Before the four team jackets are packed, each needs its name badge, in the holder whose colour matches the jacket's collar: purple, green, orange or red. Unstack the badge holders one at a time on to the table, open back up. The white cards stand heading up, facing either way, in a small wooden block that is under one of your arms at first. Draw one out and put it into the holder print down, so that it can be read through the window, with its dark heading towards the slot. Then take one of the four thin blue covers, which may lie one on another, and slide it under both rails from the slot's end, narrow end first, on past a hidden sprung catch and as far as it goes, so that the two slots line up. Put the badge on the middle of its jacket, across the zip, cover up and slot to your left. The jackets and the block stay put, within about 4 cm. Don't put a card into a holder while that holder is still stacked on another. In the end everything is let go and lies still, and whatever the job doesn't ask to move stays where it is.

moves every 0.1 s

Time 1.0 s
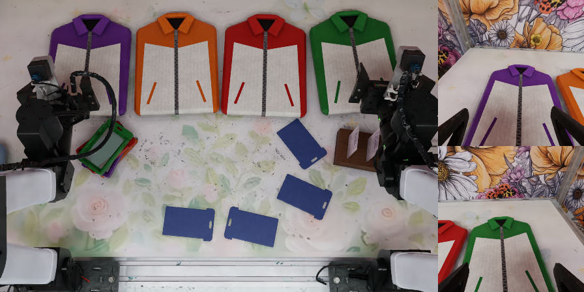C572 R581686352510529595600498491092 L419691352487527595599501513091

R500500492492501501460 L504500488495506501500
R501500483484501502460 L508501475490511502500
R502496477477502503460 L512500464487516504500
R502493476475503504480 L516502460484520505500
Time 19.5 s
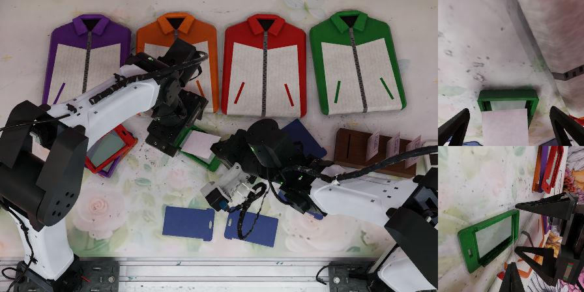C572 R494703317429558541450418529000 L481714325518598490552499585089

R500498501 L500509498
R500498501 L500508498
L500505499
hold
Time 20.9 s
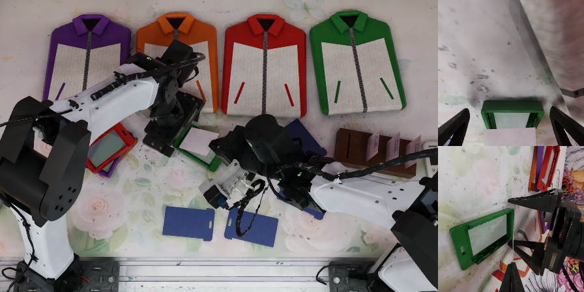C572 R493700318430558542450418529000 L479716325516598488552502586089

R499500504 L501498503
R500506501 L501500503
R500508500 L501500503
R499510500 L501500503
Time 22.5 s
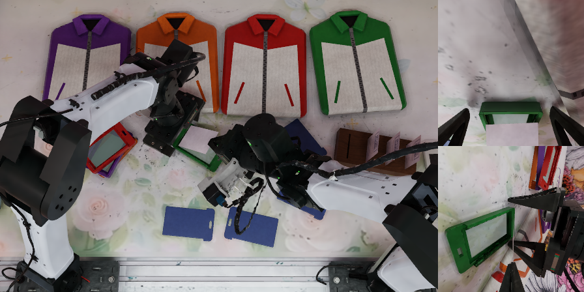C572 R493702319430557542450418529000 L479716325517598488552501585089

hold
R500504498
R499506498
R499505499
R498505499
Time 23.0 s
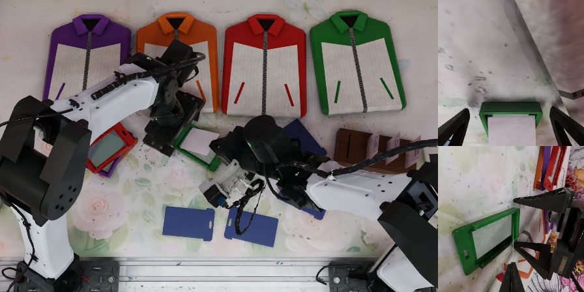C572 R493704319430558542449419529000 L479716325517598488552501585089

R498504500
R498502500
R498501499
R498499499
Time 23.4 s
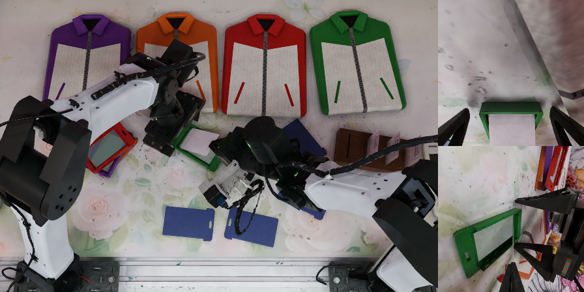C572 R493705319430558542450419529000 L479716325517598488552501585089

R498499499
R498499499
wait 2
R497500501 L500499500500501500466
R495500502 L500500500500501500466
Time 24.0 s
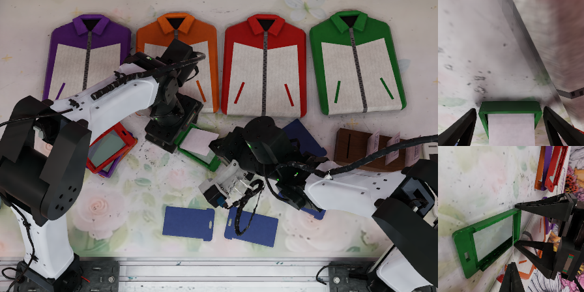C572 R493705319430558542450418529000 L479716325517598489552501585070

R494500503 L500500500500501500482
R493499505 L500500500500501500491
R494499504 L500500499500501500491
R495499503 L501500499500501500490
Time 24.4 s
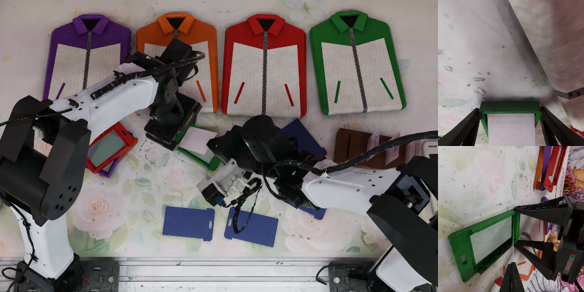C572 R492705320429557542450418528000 L479716326517598489552501585066

R497499502
R497499502
R497499502500501499514
R498499502500501499514
R499499501500501499511
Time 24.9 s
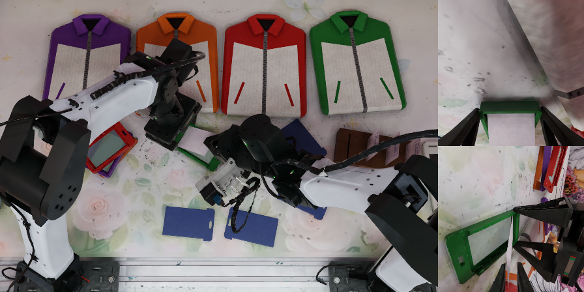C572 R491705320430557542450418528013 L479716326517598489553501585066

hold
hold
hold
R504495498
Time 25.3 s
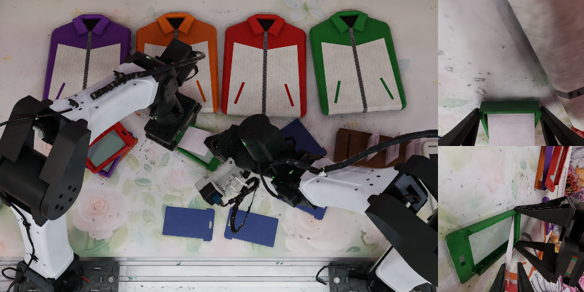C572 R491705320430558542449419529013 L479716326517598489553501585066

R508491496
R516482491
R524473487
R520477482494504501500
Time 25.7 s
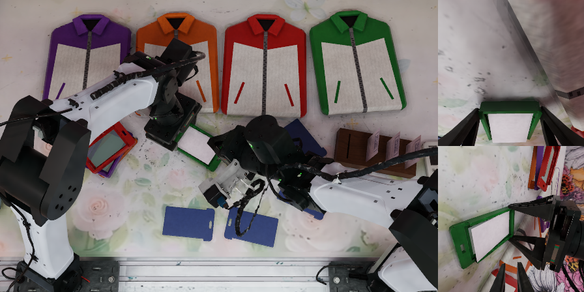C572 R494699318430557543451418528013 L479716326517598489553501585066

R513487479486507501500
R507502475479510500500
R504508473476513500500
R501505473477514501540
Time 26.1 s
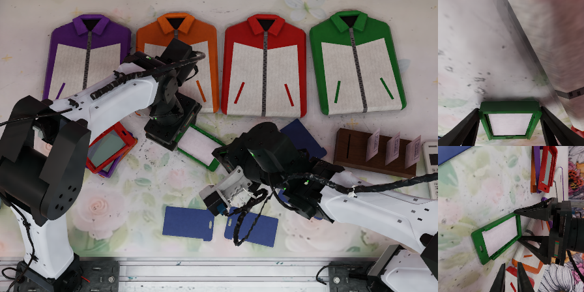C572 R496699310433564538454424546023 L479716326517598489553501585066

R501501475478516502540
R501500476478517503540
R501500476477517503537
R500501476477517503528
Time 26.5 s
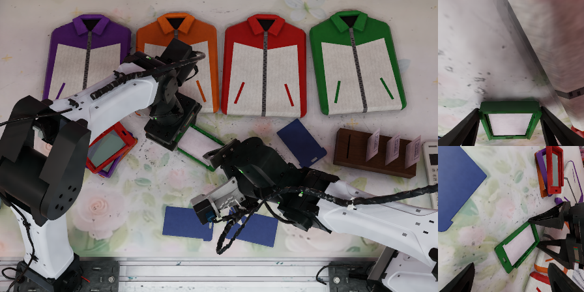C572 R495701302438571533463436568084 L479716326517598489553501585066

R500501477477517503510
R500500476478517503500
R500500476478517503500
R499500475478517504500
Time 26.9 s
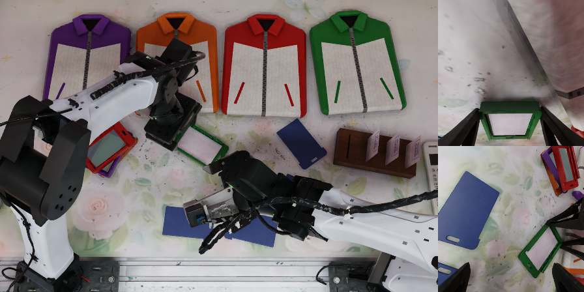C572 R494703294441577526475452584089 L479716326517598489553501585066

R499500476477517504500
R498501476477517504500
R497501476477516504500
R497499482483512504500
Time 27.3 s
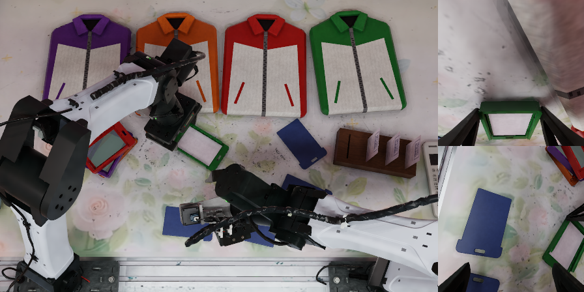C572 R494705287443580520491470595089 L479716326517598489553501585066

R497500482484510503500
R497502483485509503500
R497503482485508503500
R498503486488506503500
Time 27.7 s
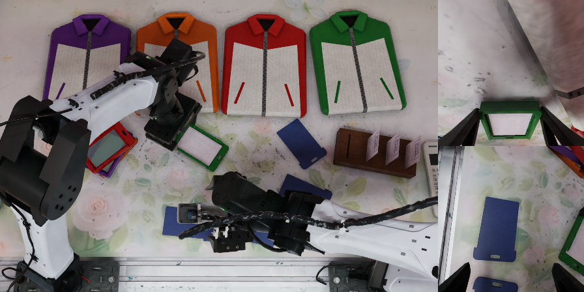C572 R493706283443581516501481598089 L479716326517598489553501585066

R499506490489505502500
R500509492489504502500
R500511492489504501500
R500511492489504502500
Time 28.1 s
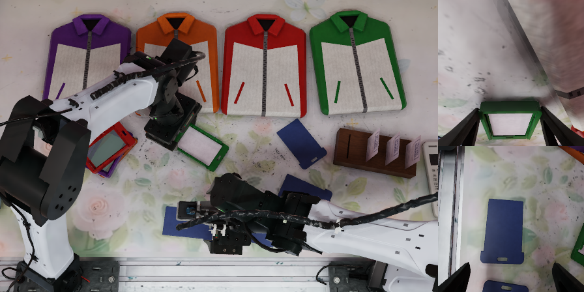C572 R492707281444582513507489599089 L479716326517598489553501585066

R500511493489504502500
R501509494491503503500
R502508494494501502500
R502506495496500502500
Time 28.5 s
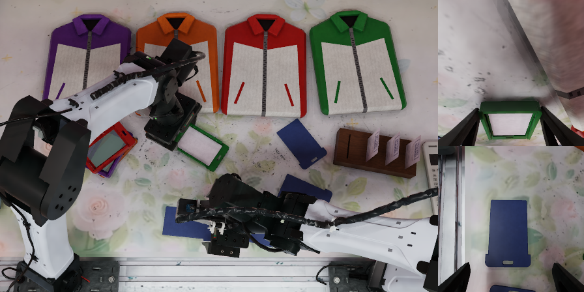C572 R492709280443582510511496599089 L479716326517598489553501585066

R502505496497499501500
R503505496497499501500
R503505496497498500500
R503504497
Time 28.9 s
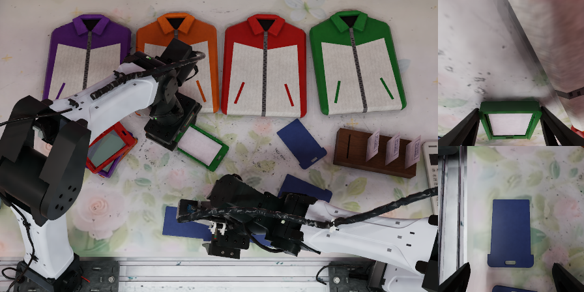C572 R492710279442581508511498599089 L479716326517598489553501585066

R501502499
R501501500
hold
hold
